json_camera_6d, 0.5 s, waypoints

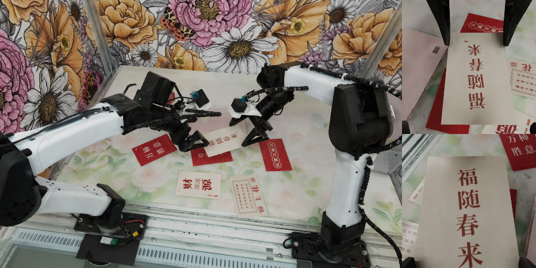R 121 -3 786, -67 65 37, -33 -70 63, 89. L -7 -10 722, 71 22 66, 36 70 -61, 94. Camera 723, 0 -66 -76
{"right": {"position": [0.121, -0.003, 0.786], "rotation": [-0.666, -0.297, -0.684, -0.334, -0.701, 0.630], "gripper": 0.089}, "left": {"position": [-0.007, -0.010, 0.722], "rotation": [0.603, -0.675, -0.425, 0.355, 0.705, -0.614], "gripper": 0.094}}

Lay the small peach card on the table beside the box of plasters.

{"right": {"position": [0.120, -0.005, 0.786], "rotation": [-0.665, -0.301, -0.683, -0.329, -0.703, 0.630], "gripper": 0.084}, "left": {"position": [-0.004, 0.001, 0.726], "rotation": [0.602, -0.672, -0.433, 0.338, 0.705, -0.624], "gripper": 0.095}}
